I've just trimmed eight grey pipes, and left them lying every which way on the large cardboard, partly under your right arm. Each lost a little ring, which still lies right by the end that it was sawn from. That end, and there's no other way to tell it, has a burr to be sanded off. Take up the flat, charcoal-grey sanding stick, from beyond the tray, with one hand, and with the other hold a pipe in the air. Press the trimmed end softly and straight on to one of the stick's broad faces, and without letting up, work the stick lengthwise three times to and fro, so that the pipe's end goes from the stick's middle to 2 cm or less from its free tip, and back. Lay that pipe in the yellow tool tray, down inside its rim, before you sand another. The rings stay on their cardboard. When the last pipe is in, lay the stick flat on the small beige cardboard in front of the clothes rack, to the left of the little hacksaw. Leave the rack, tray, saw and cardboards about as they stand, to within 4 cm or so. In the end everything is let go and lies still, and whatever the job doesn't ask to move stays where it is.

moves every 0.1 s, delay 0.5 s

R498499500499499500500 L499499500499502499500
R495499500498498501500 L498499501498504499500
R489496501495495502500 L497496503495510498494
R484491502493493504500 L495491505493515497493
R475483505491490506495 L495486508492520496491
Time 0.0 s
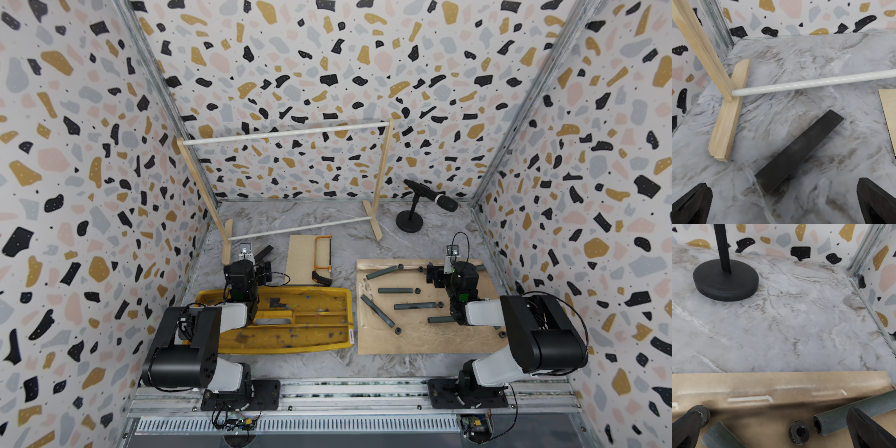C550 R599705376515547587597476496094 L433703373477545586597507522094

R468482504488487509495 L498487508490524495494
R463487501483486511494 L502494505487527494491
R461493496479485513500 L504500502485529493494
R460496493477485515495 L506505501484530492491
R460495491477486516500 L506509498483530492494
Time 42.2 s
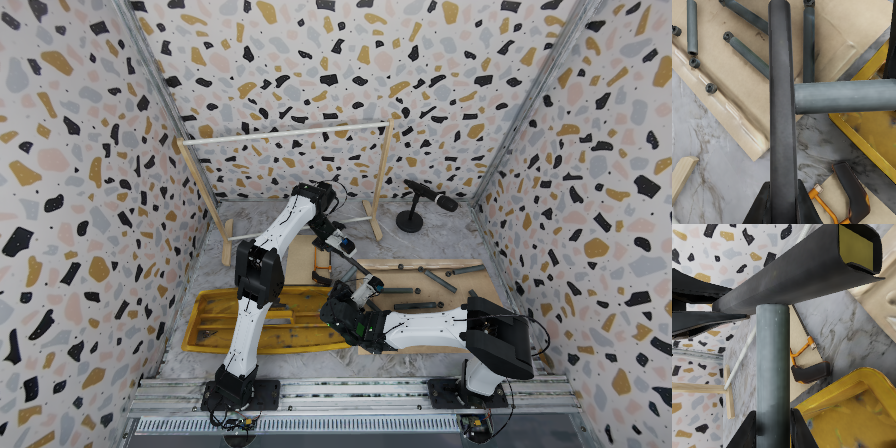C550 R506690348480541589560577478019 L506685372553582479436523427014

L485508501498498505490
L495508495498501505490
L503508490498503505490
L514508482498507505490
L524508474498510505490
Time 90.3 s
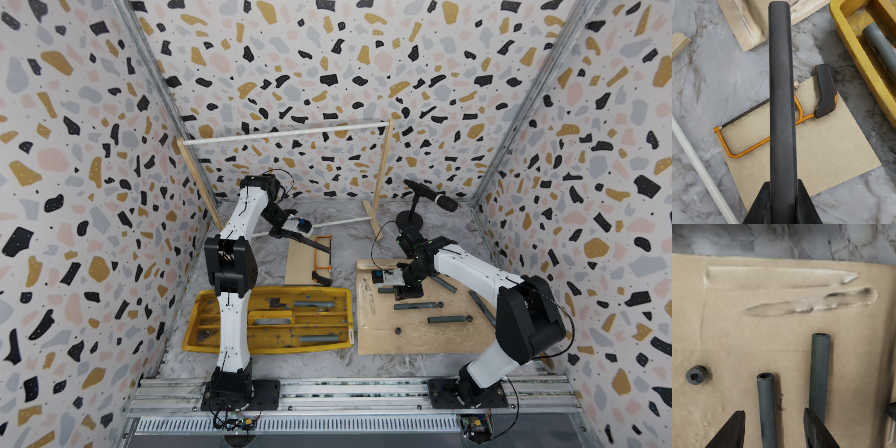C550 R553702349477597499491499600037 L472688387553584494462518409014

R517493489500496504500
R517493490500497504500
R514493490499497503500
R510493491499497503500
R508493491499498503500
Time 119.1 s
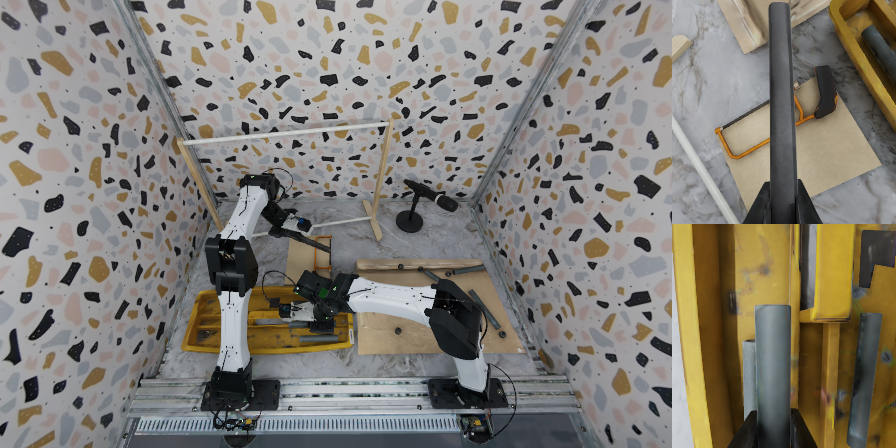C550 R486707326470595502489495599018 L472687387554584493461517409014

R514522492495501492500
R515522491495501492500
R515522491495501492500
R514516492495501492500
R511505493496501494500
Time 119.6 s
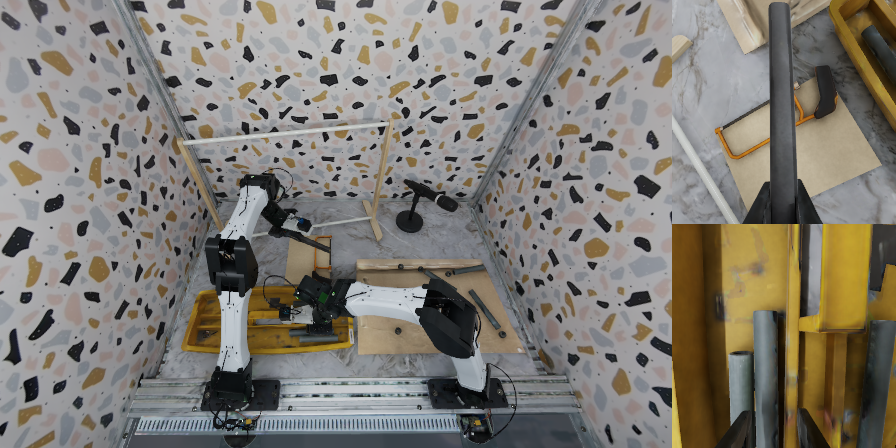C550 R485712326468595503489493599029 L472687387554584493461517409014

R507483495497501496500
R504464497
R501464499
R511462505
R525463509
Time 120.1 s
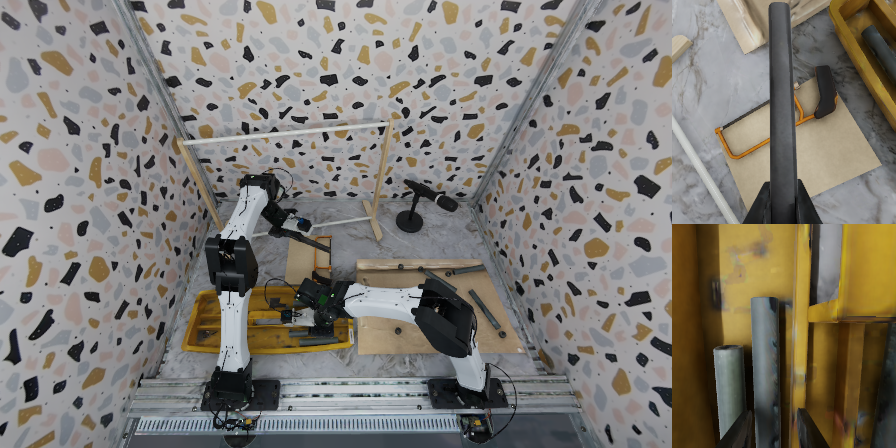C550 R487716325472596501489496599028 L472687387554584493461517409014

R529462511
R536468514
R540476513
R543483511
R543484513498498501506
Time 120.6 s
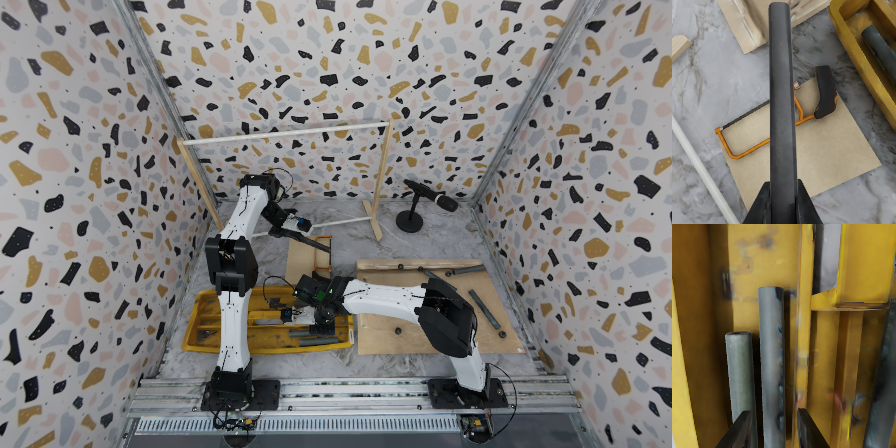C550 R489712325476597499489498599028 L472687387554584493461517409014

R541483513499498502506
R540483512499498503500
R540484511499497503500
R541486512499497503500
R540487511499497502500
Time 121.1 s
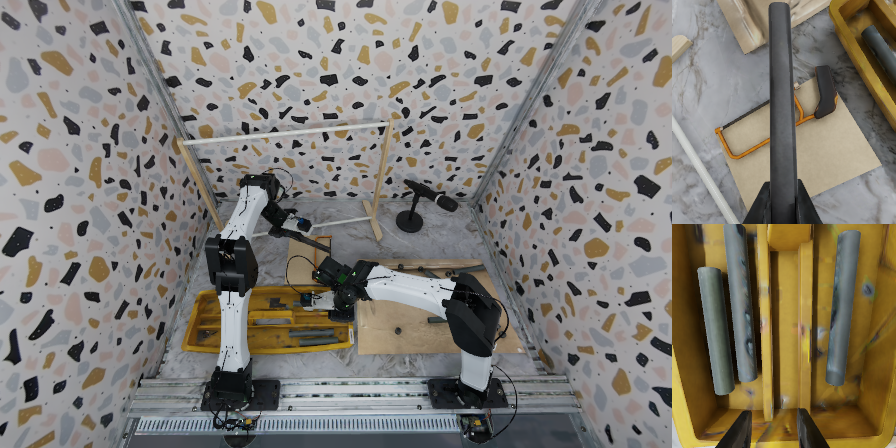C550 R503705333477597500492498600029 L472687387554584493461517409014

R540489511498497502505
R540489510498496503505
R539490509498496503500
R540492508499496503500
R539492508499496503500
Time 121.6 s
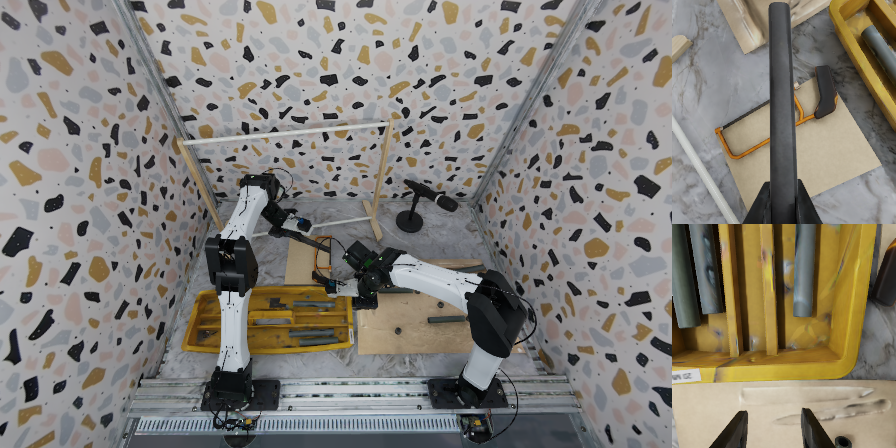C550 R520703341477597501494498600033 L472687387554584493461517409014

R538492508499496503500
R538493509499496503505
R537494508499496503505
R533495505499496503500
R523495501498496503500
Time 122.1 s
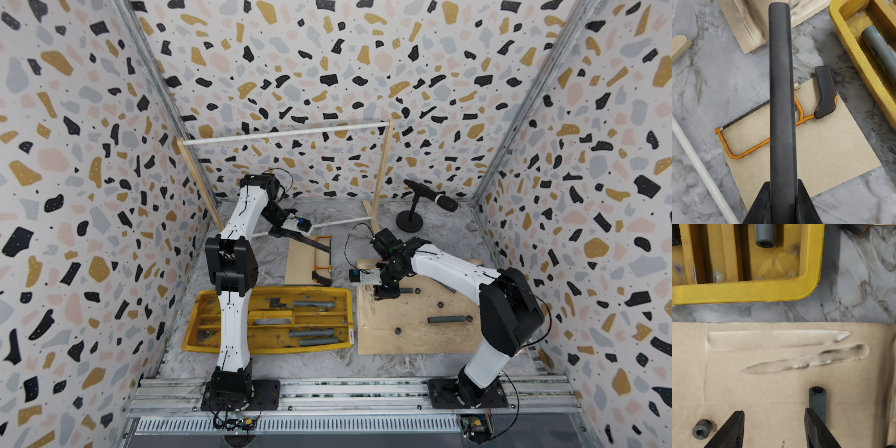C550 R537703350477597500495498600038 L472687387554584493461517409014

R518496498498496503500
R515496497497496503500
R514497498497498502500
R513497498497498502500
R509498498497498502500
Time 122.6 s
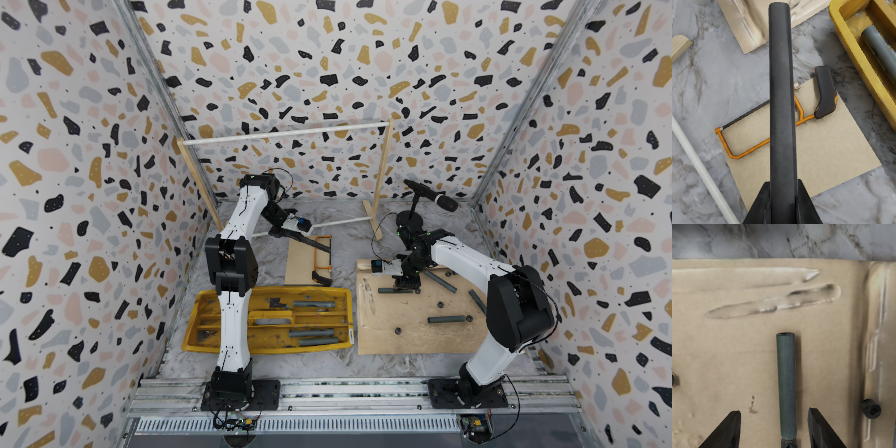C550 R552703358476597502495496600042 L472687387554584493461517409014

R507497498497498503500
R504496497497499503500
R503495498497499503500
R503495498497499503500
R504495499497500503500
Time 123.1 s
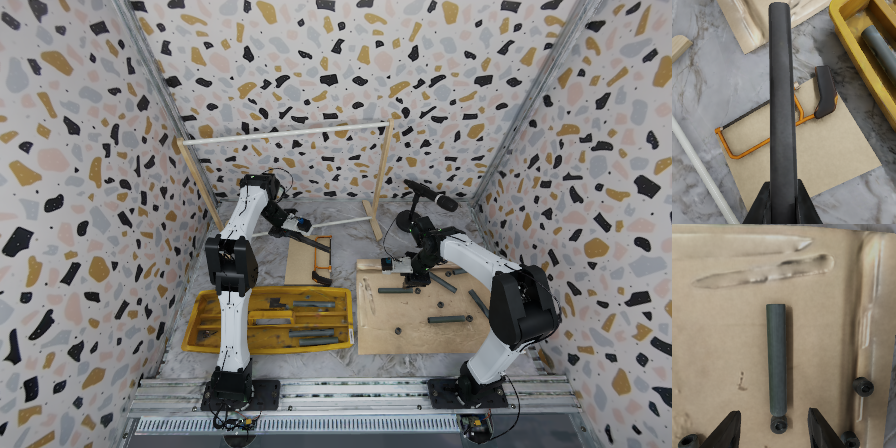C550 R559703360476597502494496600042 L472687387554584493461517409014

R504495500498500503500
R501494499498500503500
R498493498498499503500
R497493497498499503500
R497493497498500503500
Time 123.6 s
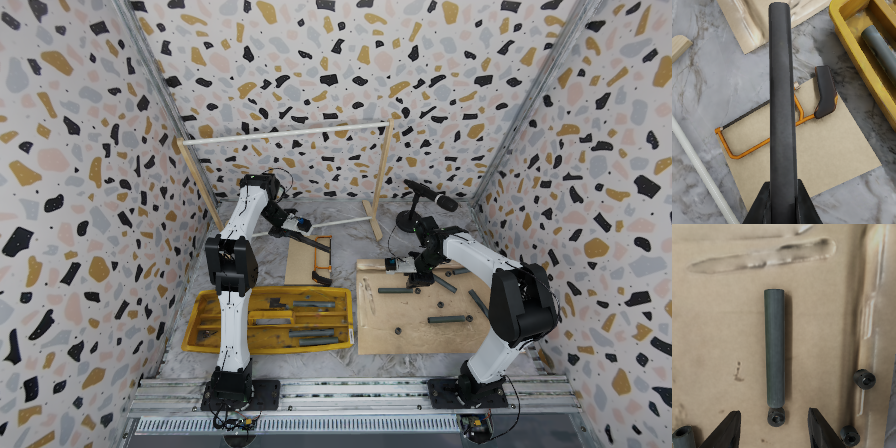C550 R562704360477597501493497600042 L472687387554584493461517409014

R497493497498500503500
R498494498498500503500
R499496498
R499498498
hold
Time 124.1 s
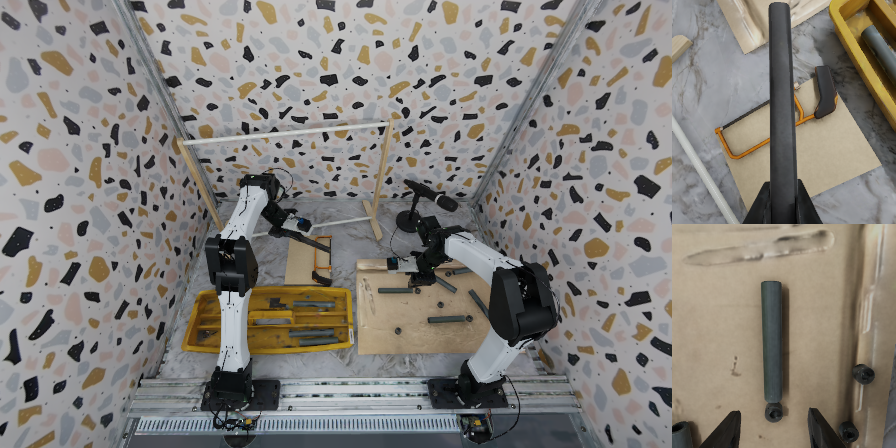C550 R563704361477597501492497600042 L472687387554584493461517409014

hold
hold
hold
hold
R496504501
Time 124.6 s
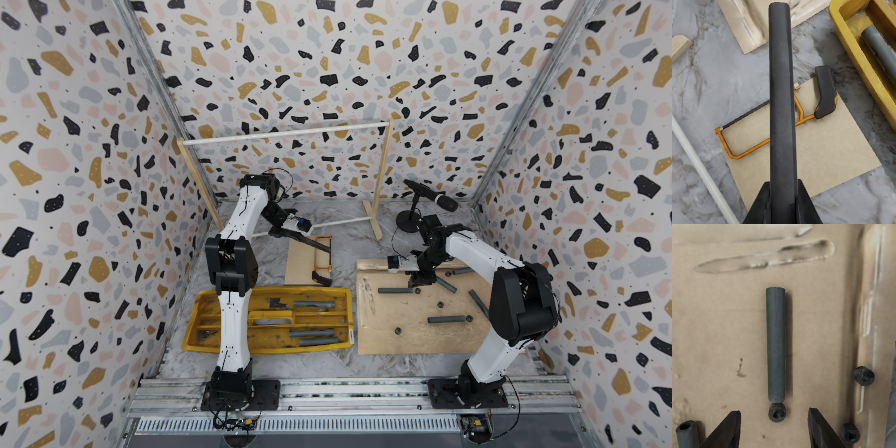C550 R563703360474597499492499600042 L472687387554584493461517409014

R492508501
R483519500
R474529500
R478528497
R480532498
R483534500500502499500
R488536501
R492536500
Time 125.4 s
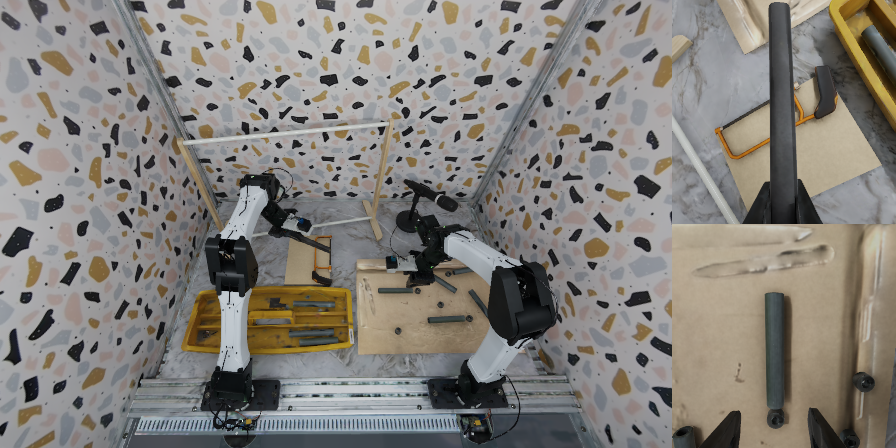C550 R562703361474596500492498600042 L472687387554584493461517409014

R498528501
R500521501502502500500
R500514501
R500510500
R500508499
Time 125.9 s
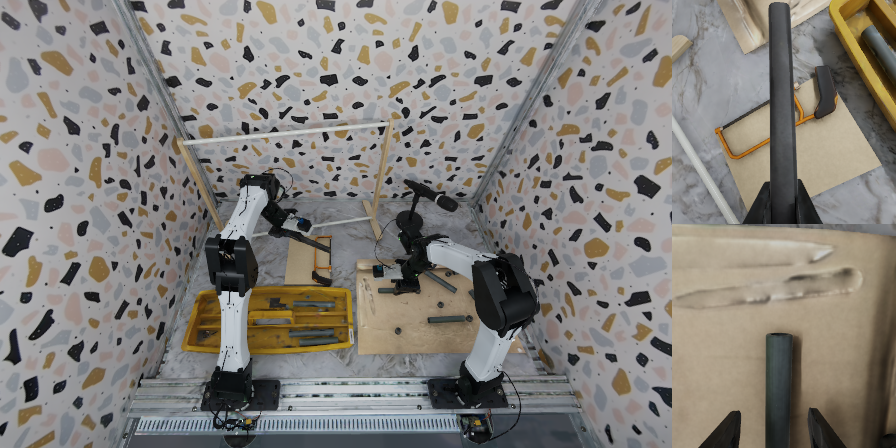C550 R553716360474596497490500599042 L472687387554584493461517409014

R501507497
R502507496
R502507495499502498500
R502506495
R501504497
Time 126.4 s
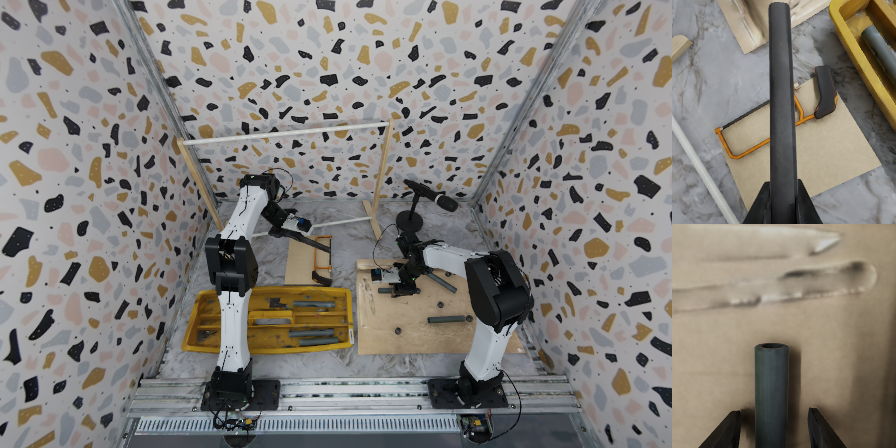C550 R552721360473596499490498599042 L472687387554584493461517409014

R501504497499501498460
R501504497499500498460
R502504496499500498477
R502504495498500498482
R502504495498500499482
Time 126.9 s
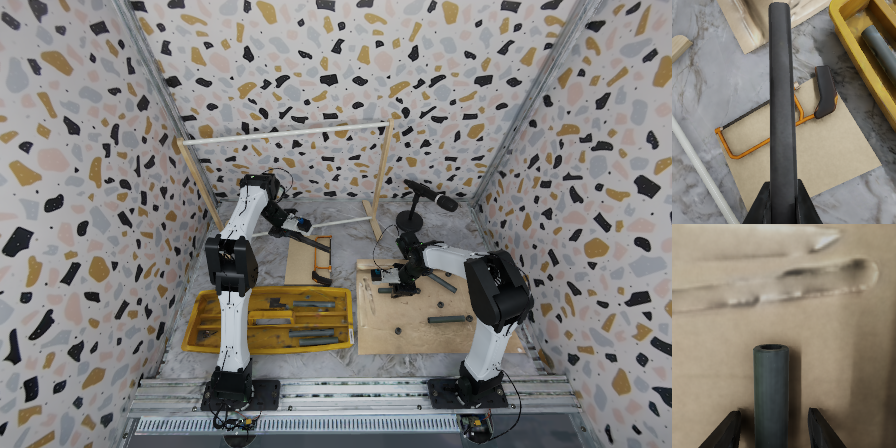C550 R552722360473596499491499600042 L472687387554584493461517409014

R502504495498500498482
R502498495
R502492495
R502477496
R502462496
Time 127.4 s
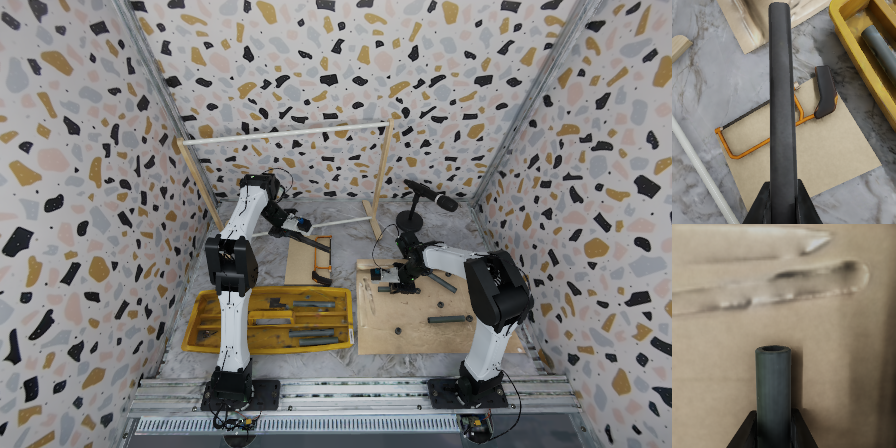C550 R552722361473596501492497600019 L472687387554584493461517409014

R502459497
R499448506500504501490
R497443509499509502490
R496450511495515502490
R496460509491520503490
R496469507488523504490
R494476505485525505490
R494481506484526507490
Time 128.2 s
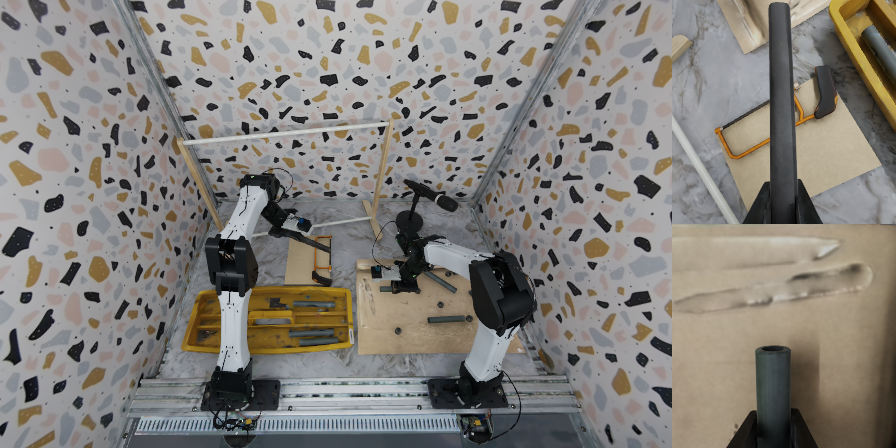C550 R552715359476597495494503600019 L472687387554584493461517409014

R494480508485526508490
R493478509486527510490
R492477510487527511490
R491477511488526513490
R491477512488526514490
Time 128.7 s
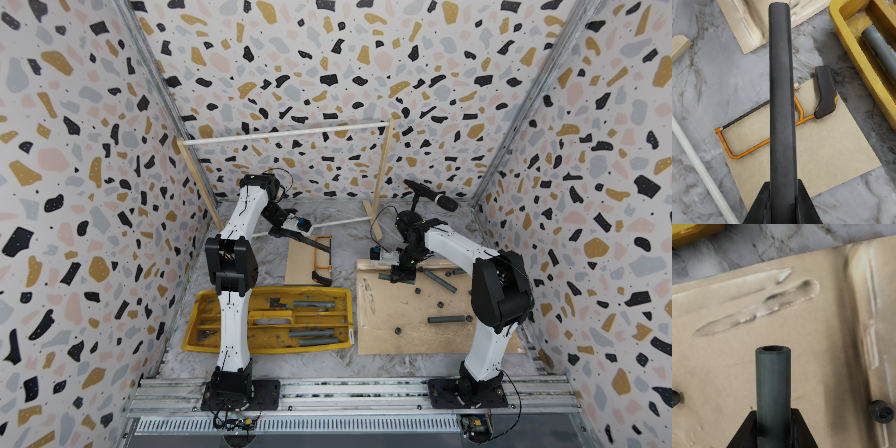C550 R551705362474596491517514598019 L472687387554584493461517409014

R490476513489526515490
R489475514490526515490
R488475515492526516490
R488474517494526517490
R489474517495527518490
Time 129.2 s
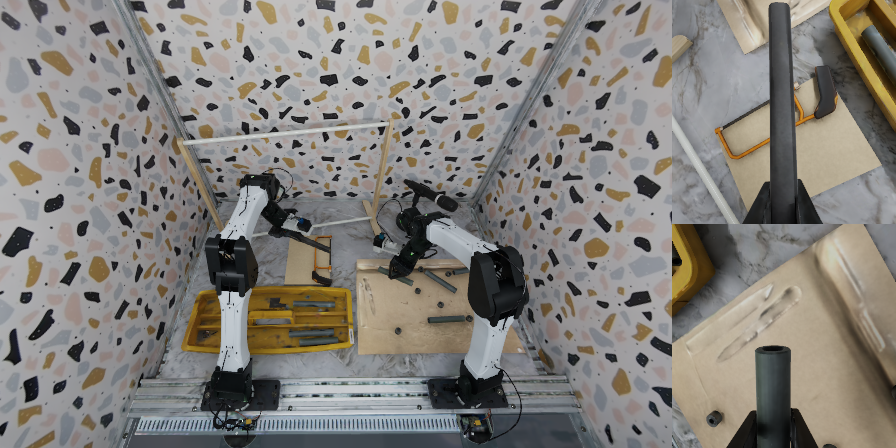C550 R550703364464592484544532584019 L472687387554584493461517409014

R490471517497527519490
R490466519500527520490
R489461522503526521490
R489460524505526521490
R490461525506526521490
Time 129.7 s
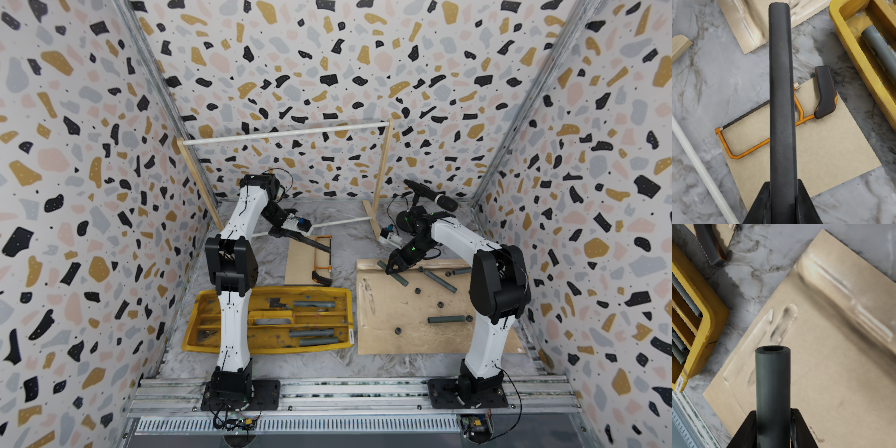C550 R548701366450585484562548563019 L472687387554584493461517409014

R490461526508526521490
R491460528509525521490
R491458530512525521490
R491456531513525521490
R491454531515525521490
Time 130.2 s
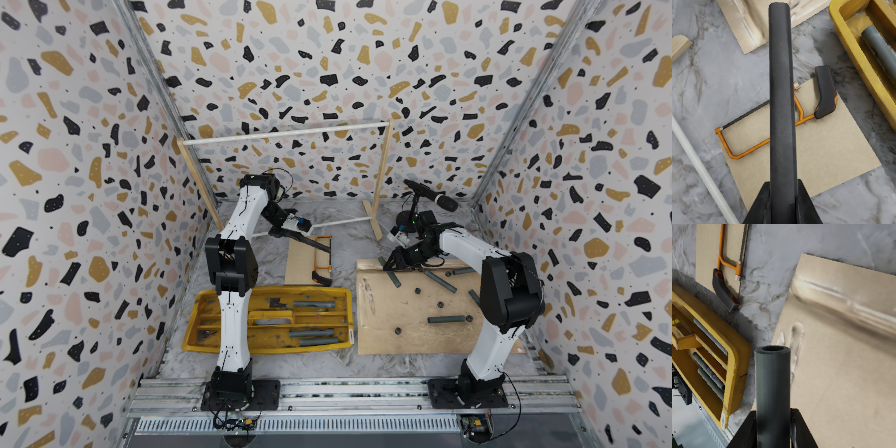C550 R545700367434575498571564531019 L472687387554584493461517409014

R492452533517526520490
R492451534519526518490
R493450534520527517490
R494448535522527517490 L505500498500501500490
R496446534524528516490 L509500496500502500490
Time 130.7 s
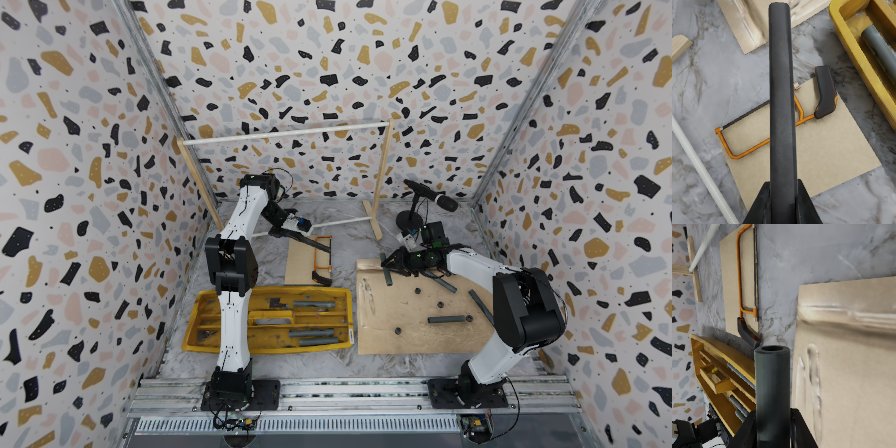C550 R544698369425563521565575507019 L472687387554584493461517409014

R498444534525528516490 L523500491500506500490
R500442533526529516490 L535501486500509500490
R502441532526528515490 L545500481500512500490
R503443530525526513490 L546500479500513500490
R505447527523523512490 L539500481500511500490
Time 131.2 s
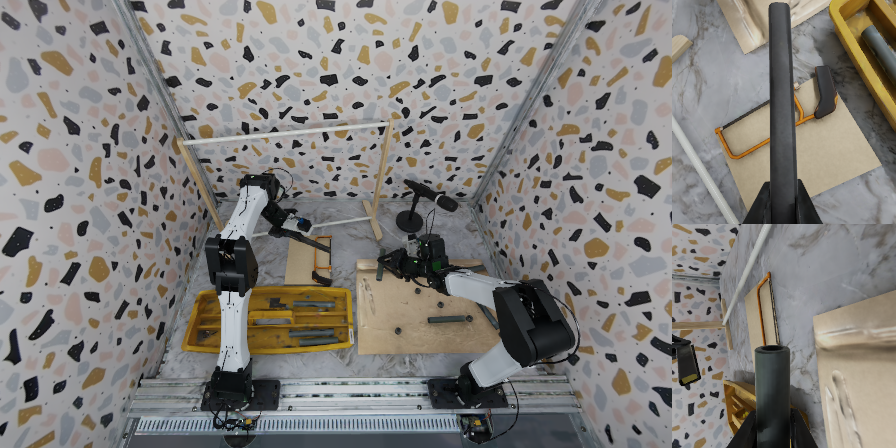C550 R540697372427551546554584493018 L472687387554584493461517409014

R507454523520518509490 L524500487500507500490
R505463517517515508490 L519500489500506500490
R502467512515512507490 L517500490500505500490
R499468508514510506490 L517500489500505500490
R499468508514509506490 L517500489500505500490
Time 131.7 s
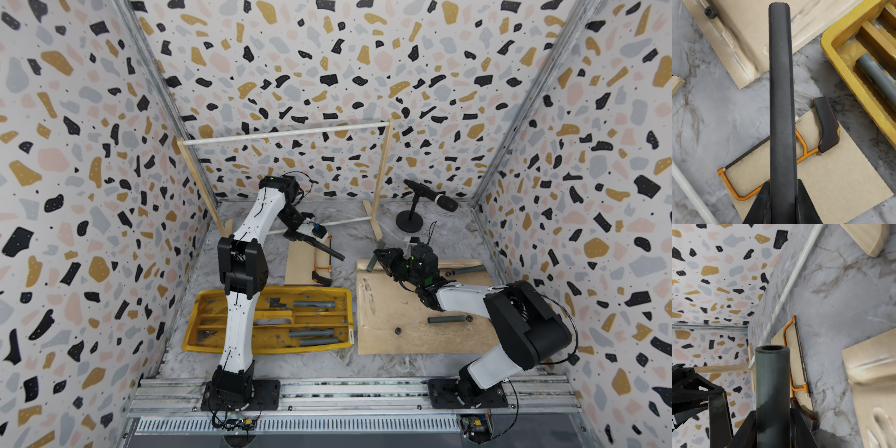C550 R537691377439535571543590492019 L485687382552584486450517415014

R501468508514509505490 L515500490500505500490
R502469509513508505490 L511500492500503500490
R501471507511506505490 L509500494500503500490
R500472505511505505490 L508500494
R498473503510504504490 L509500493500503500490
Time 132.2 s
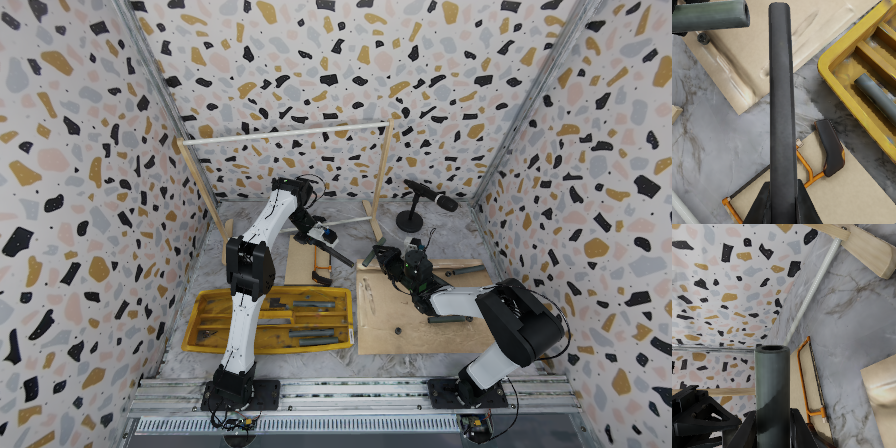C550 R536689379447528580540592494019 L492687379551584482444517419014

R497475502510503504490 L510500493500503500490
R499474504509503504490 L508500494
R501473506509503504490 L505500496
R502473507509503504490 L503500497
R502473507509503504490 L502500497
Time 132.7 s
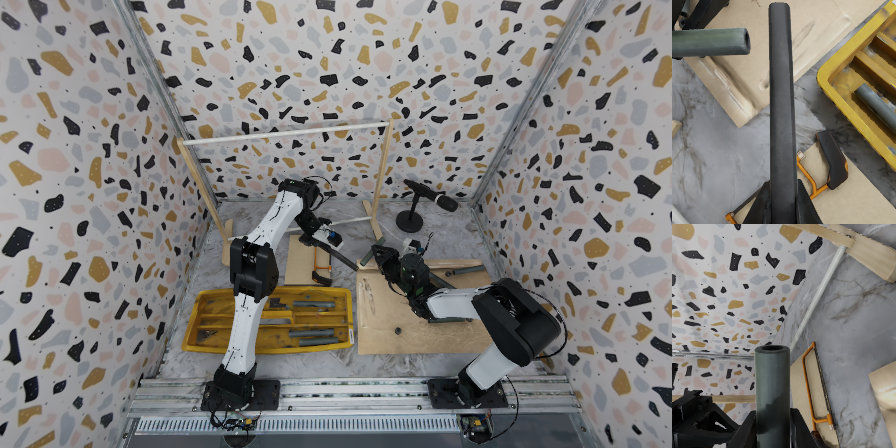C550 R534688378451524584539592496019 L496687376550584480441517421014

R502473507509503504490 L502500498
R501473507509503504490 L502500497
R501475506509502504490 L502500498
R500477505508501503490 L502500498
R499482504506501503490 L501500498
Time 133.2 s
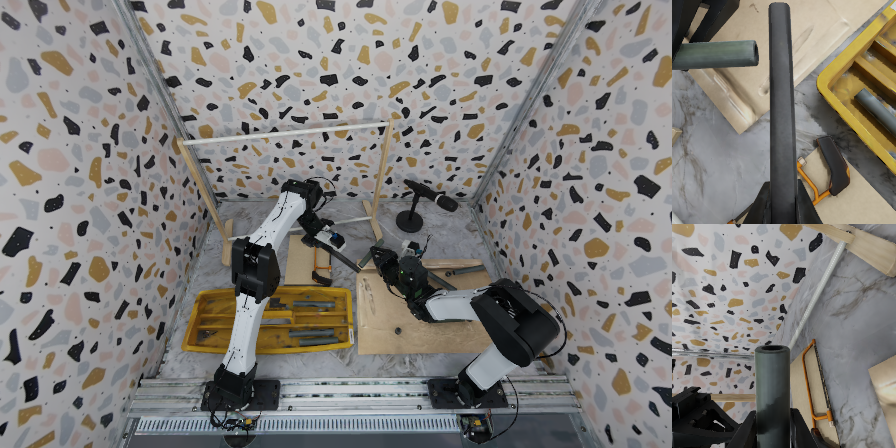C550 R533688377452524584539592496019 L498687375550584479439517422014

R499487503504500501490
R499490503
R499493501
R500496500 L500498501
L500498501
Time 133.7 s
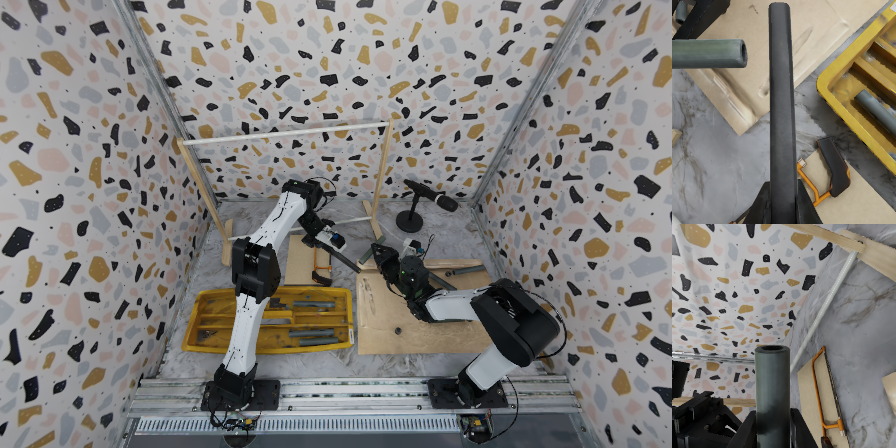C550 R534685378453518586536593500019 L499687375550584479439517423014

L500498501
R500502500 L500498501
R499503500 L500498501
R499502499 L500498501
R499502499 L500498501
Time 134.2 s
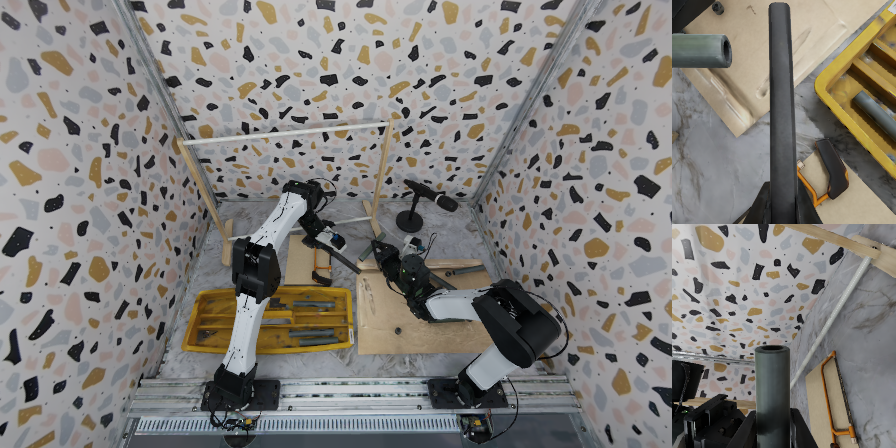C550 R533682379453515587535594503019 L498688374550584478439516423014

R499502500 L500498500
R499502500 L500498501
R499502499
R499502500
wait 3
R498502497 L507498495501502500490
R497504495500501500490 L514498491501504500490
R495505492 L523498484501507500490
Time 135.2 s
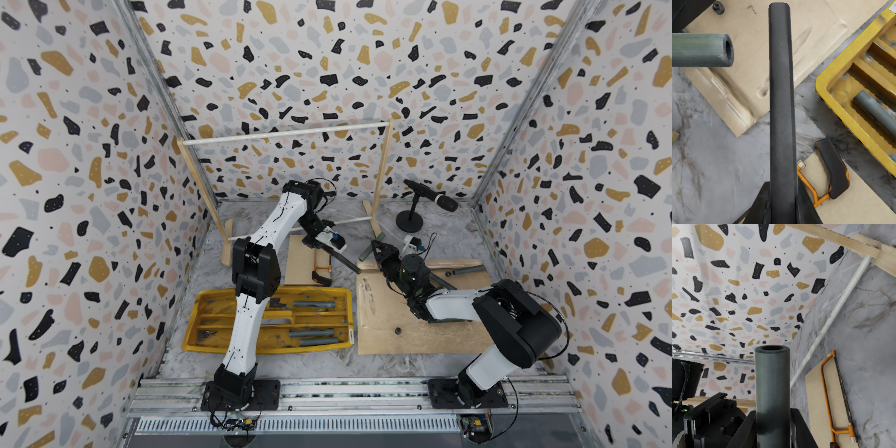C550 R533682379453515587536593503019 L499688375550584478439516423014

R492507489501503500490 L528498479501509500490
R492509487501504500490 L525498480501508500490
R494510486500504500490 L520498483500507500490
R498514488499505500490 L510498491500503500490
R498516489498503500490 L504498497
R497515490 L497498504501499499490
R498515492 L491498510501497499490
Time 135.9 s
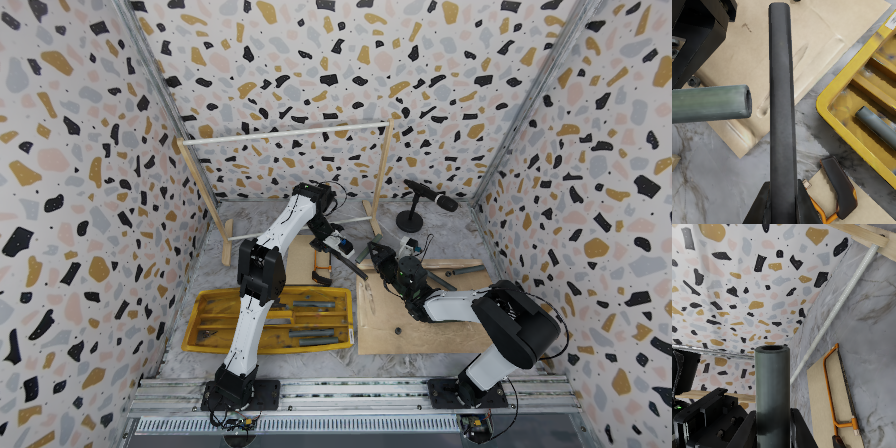C550 R530682377451515586536593504019 L505688371548584475434517427014

R498516493497500500490 L480498518502493499490
R498516494497499500490 L471498526502490499490
R498517494497499499490 L463498531502488499490
R499517494496499499490 L461498530502487499490
R499515495496499499490 L469498523502490499490
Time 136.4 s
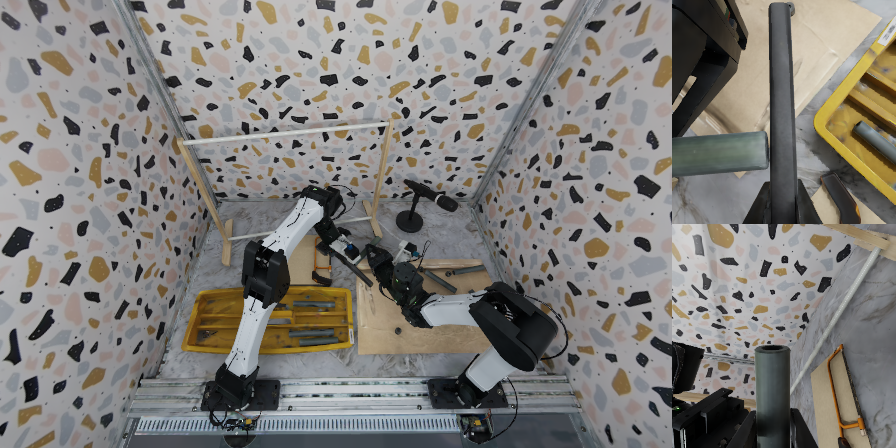C550 R529680375456512589535593505019 L509688366546584472430515430014

R498510496497499499490 L478498517502492499490
R497507496 L489498511502495499490
R497505497 L496498508501496499490
R497504497 L505498502501499498490
R498504498 L513498499502501498490
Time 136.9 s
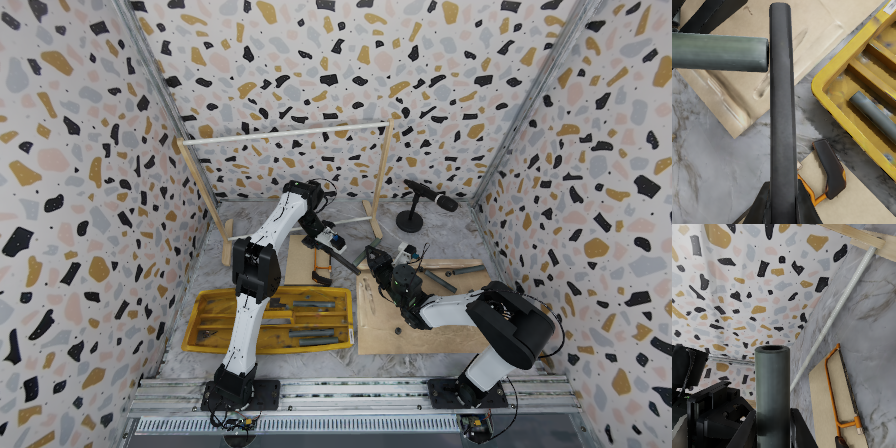C550 R529682374457512589535593504019 L497688375549584478439515422014

R498504498 L525498491502505498490
R498503499 L535497484502508498490
R498501499 L534497485501507497490
L536496482501507497490
R499498501 L535496482501507496490
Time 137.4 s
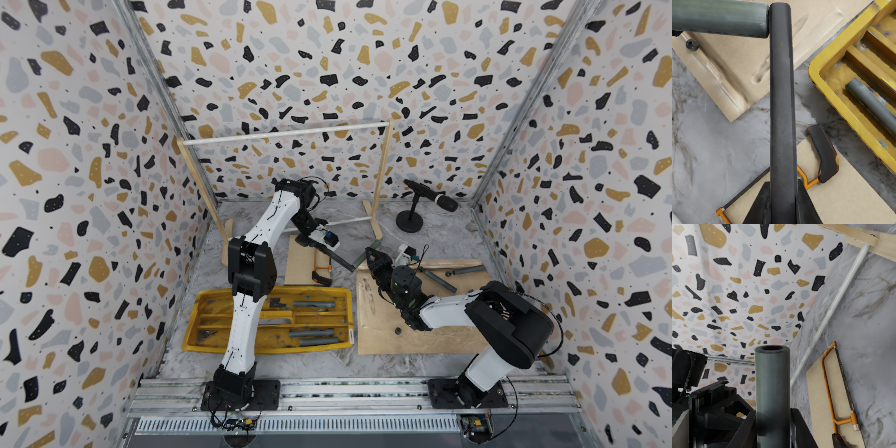C550 R529683373457513589535594503019 L493688376549585479441515421014

R499497501 L528496487501505496490
R499497501 L526496488501504496490
R499497501 L523496491501503495490
R499497501 L518495496501501495490
R499497501 L516495499502500495490
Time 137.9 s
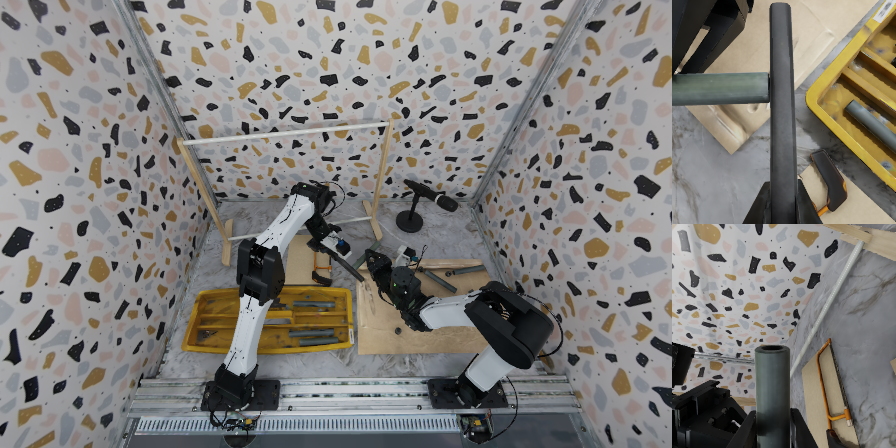C550 R528685373456516589536593502019 L503689370545586474432514428014

R499497501 L508495506502498495490
R499497501 L501495513502496495490
R499497501 L489495522503492495490
R499497501 L479495529503489495490
R500497501 L479496530503489495490
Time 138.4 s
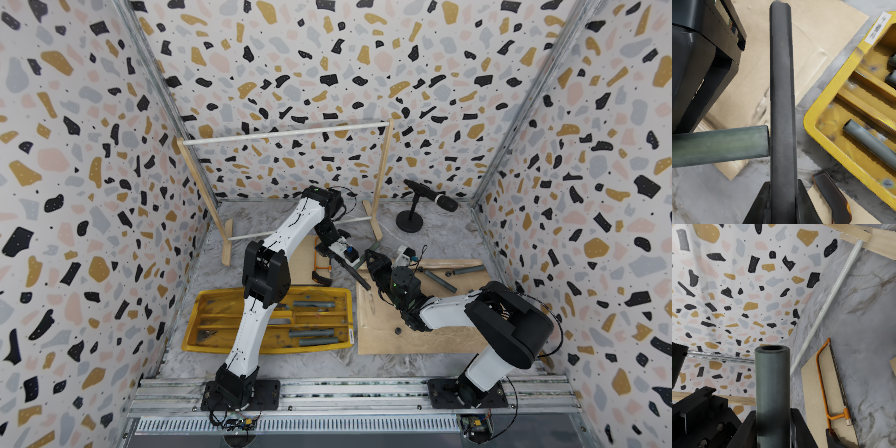C550 R528685373456516588536593501019 L508689365542586470427512432014

R500497501 L475496531503488496490
R501498501 L474496530504488496490
R501498501 L482496524503491496490
R502499501 L484497522503491497490
R502499501 L487497519503492497490
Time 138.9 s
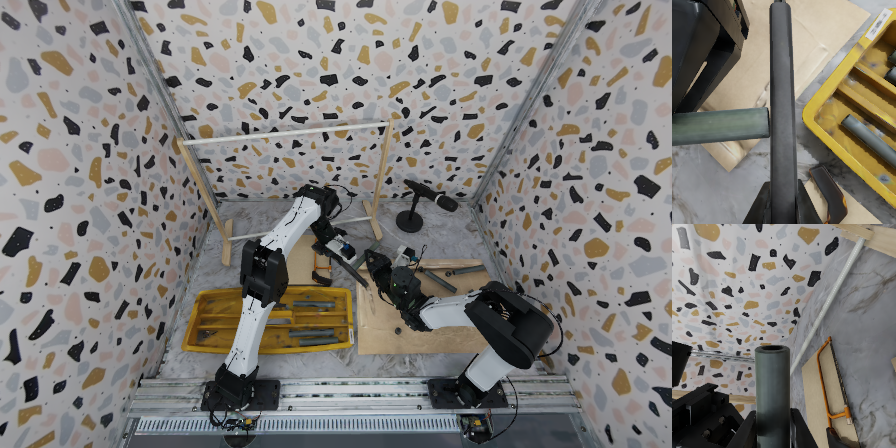C550 R528685372455516588536593502019 L504688367544585471431512429014

L493497515503494497490
L496497514503495497490
L505497508503498497490
L514497503503501497490
L526497494503504497490
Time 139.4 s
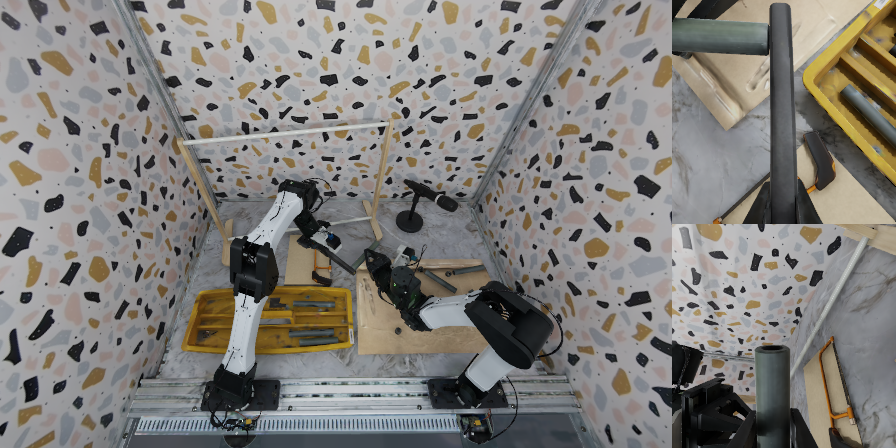C550 R528684373455515588536593502019 L494688374548585477439513422014

L537497487503507497490
L535497488503507497490
L536497484502507497490
L535496483502507497490
L528496488502505496490
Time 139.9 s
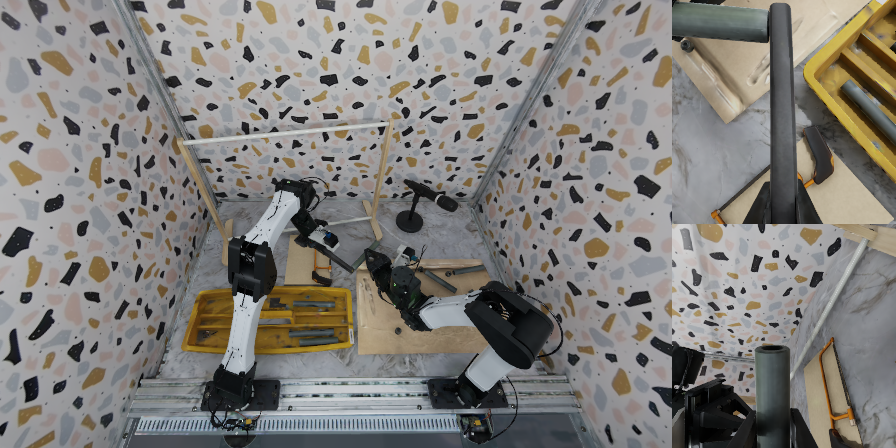C550 R528684373456515588536593503019 L493688375548585477440513421014

L525496489501504496490
L522495490501504496490
L517495495501502496490
L514495498502501495490
L506495507502498495490
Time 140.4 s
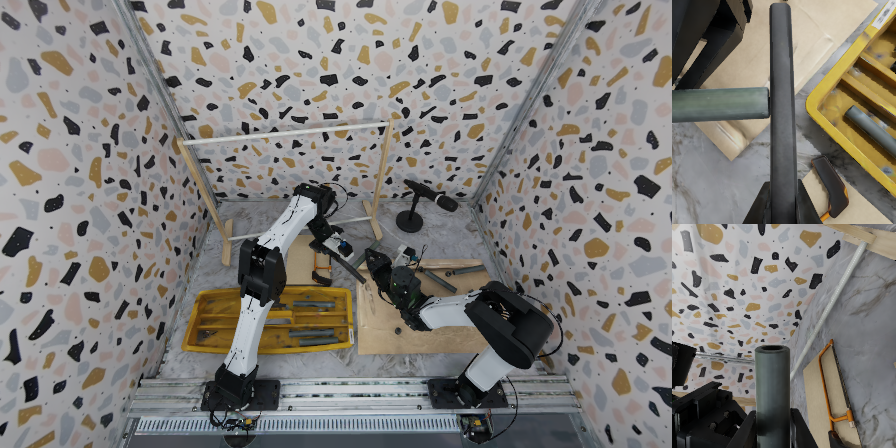C550 R528684373456515589536593502019 L505689368544585473431513429014

L498496514502495495490
L487496522502491495490
L477496530502488495490
L478496529503489496490
L475496530503489496490
